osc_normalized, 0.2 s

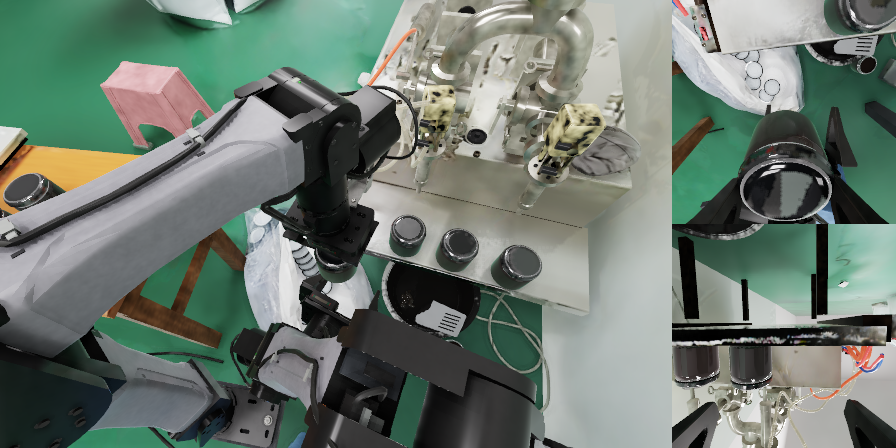R 225 43 33, 89 -30 -34, 33 94 2, 91. L 239 65 161, -1 -2 -100, -29 -96 2, 62. Camera 51 -1 582, 47 15 -87, 16 -98 -8

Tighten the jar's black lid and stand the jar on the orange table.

[0.027, -0.025, -0.004, -0.001, 0.003, -0.030, -1.00, -0.025, 0.174, 0.070, -0.003, -0.022, 0.087, 0.00]
